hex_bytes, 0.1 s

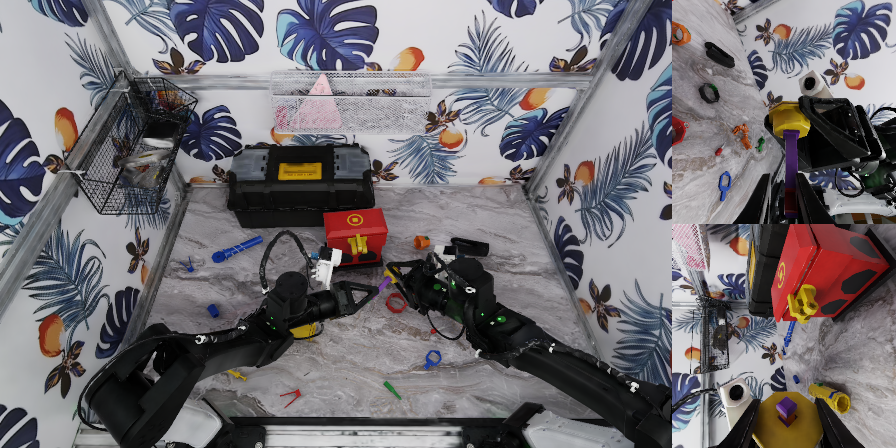R 123 685 416, -66 35 66, 32 93 -18, 40. L 69 694 376, 93 11 34, 23 -92 -33, 20. Camera 900, 0 78 63, 100 0 0

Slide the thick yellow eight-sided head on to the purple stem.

7E780B8027F97D8802FFF7FF8038278037FD809C7C
